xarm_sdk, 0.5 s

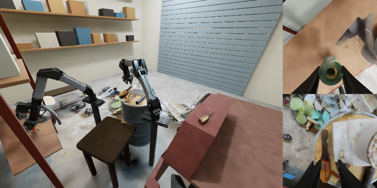R 309 90 103, 30 0 -95, 3 -100 1, 42. L -381 601 -89, -28 38 -88, 81 58 0, 52. Camera -638 -481 592, 79 36 -49, 42 -91 0
right.set_servo_cartesian([309.5, 90.4, 103.3, 179.6, -17.6, 1.8])
right.set_gripper_position(388)
left.set_servo_cartesian([-380.9, 601.2, -89.3, -179.8, -28.3, 125.5])
left.set_gripper_position(482)

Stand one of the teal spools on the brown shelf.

right.set_servo_cartesian([314.5, 94.7, 100.2, 179.8, -19.5, 1.1])
right.set_gripper_position(394)
left.set_servo_cartesian([-384.0, 597.1, -90.4, -179.8, -28.3, 127.0])
left.set_gripper_position(109)
